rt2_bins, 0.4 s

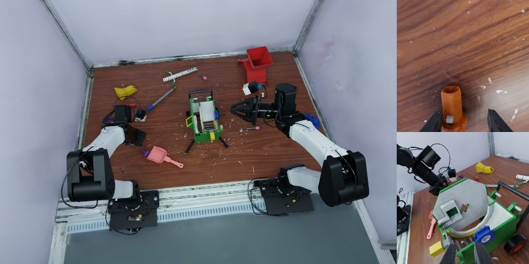R 260 -116 214, 31 92 -23, 88 -37 -31, 16. L 269 295 34, 34 -3 -94, -43 -89 -13, 44. Camera -199 45 936, 46 -2 -89, -9 -100 -2

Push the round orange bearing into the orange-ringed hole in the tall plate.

0 128 128 128 128 128 128 207 132 129 119 131 126 128 126
